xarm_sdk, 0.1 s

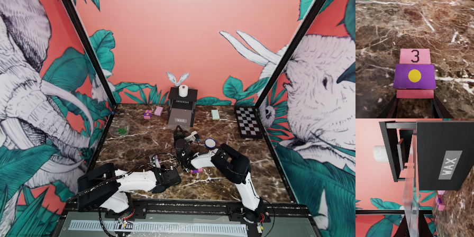R 409 53 150, 99 10 -1, -1 -1 -100, 8. L 207 178 39, 72 27 -64, 34 -94 -1, 46. Camera -115 53 863, 64 1 -77, 2 -100 1
right.set_servo_cartesian([408.9, 53.4, 150.1, -90.5, -0.5, -84.2])
right.set_gripper_position(72)
left.set_servo_cartesian([207.3, 178.0, 39.3, -179.5, -50.1, 19.7])
left.set_gripper_position(405)

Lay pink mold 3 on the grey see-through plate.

right.set_servo_cartesian([409.0, 53.2, 149.8, -90.4, -0.5, -84.2])
right.set_gripper_position(0)
left.set_servo_cartesian([231.0, 177.5, 110.3, -181.6, -53.8, 18.7])
left.set_gripper_position(7)
